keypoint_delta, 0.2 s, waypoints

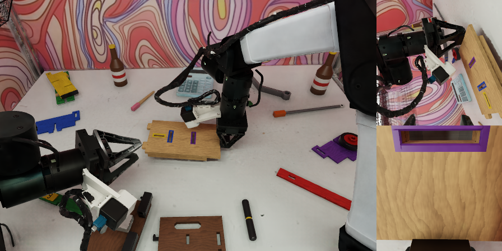R 87 450 440, -5 100 2, 8 -2 100, 40. L -110 332 296, 78 28 57, -34 94 0, 37. Camera 495, -2 68 74, 100 3 0

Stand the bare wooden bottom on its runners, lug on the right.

R502518497518499536511501457 L500500500498504500501496500
